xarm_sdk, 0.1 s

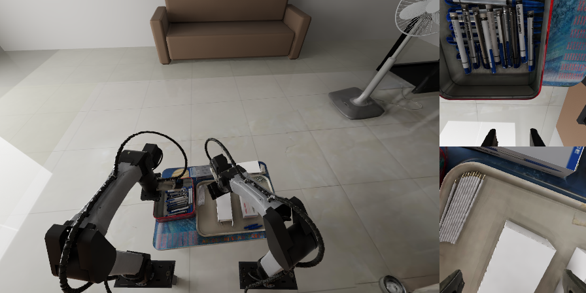R 310 -53 92, 29 15 -95, 47 -88 0, 86. L 242 203 162, -1 0 -100, -99 -17 1, 30. Camera -53 -47 824, 64 0 -76, 1 -100 1
right.set_servo_cartesian([310.2, -53.2, 91.7, 179.9, -18.8, 28.3])
right.set_gripper_position(785)
left.set_servo_cartesian([242.4, 202.7, 162.1, 179.3, 0.2, -80.2])
left.set_gripper_position(274)

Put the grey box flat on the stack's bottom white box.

right.set_servo_cartesian([334.5, -43.2, 97.8, 180.0, -19.4, 43.8])
right.set_gripper_position(787)
left.set_servo_cartesian([242.2, 202.8, 162.1, 179.3, 0.2, -80.1])
left.set_gripper_position(277)
